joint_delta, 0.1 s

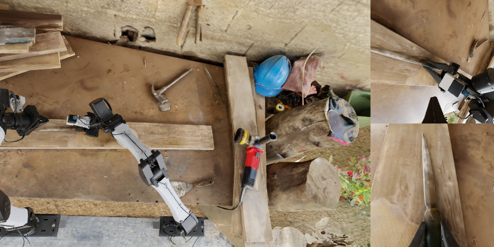R joints 43 157 143 -41 -32 -42, 408 194 39, -1 72 -69, 100 7 6, 21. L joints 13 93 80 -57 35 -33, 373 295 184, 40 -50 -77, 49 -59 64, 0. Camera 14 11 1147, 38 -25 -89, 1 -96 28

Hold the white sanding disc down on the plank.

R498475490503498499479 L500500500500500500501
